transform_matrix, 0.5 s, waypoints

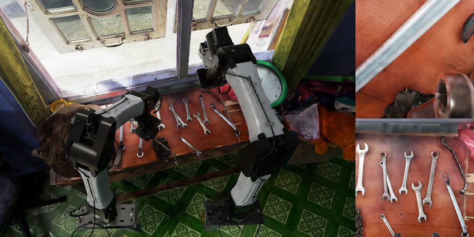R 397 -133 269, 43 13 -89, 26 -97 -1, 28. L 295 76 40, -9 -14 -99, 76 -65 2, 6. Camera -99 -10 848, 52 -2 -86, -3 -100 1
right matrix: 0.865 0.259 0.430 0.397 0.226 -0.966 0.126 -0.133 0.448 -0.012 -0.894 0.269; gripper: 0.028
left matrix: 0.641 0.762 -0.094 0.295 0.749 -0.648 -0.139 0.076 -0.167 0.018 -0.986 0.040; gripper: 0.006

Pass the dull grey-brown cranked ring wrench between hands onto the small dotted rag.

right matrix: 0.891 0.225 0.394 0.395 0.200 -0.974 0.103 -0.138 0.407 -0.013 -0.913 0.262
left matrix: 0.644 0.756 -0.117 0.292 0.744 -0.655 -0.135 0.079 -0.179 -0.001 -0.984 0.032; gripper: 0.000
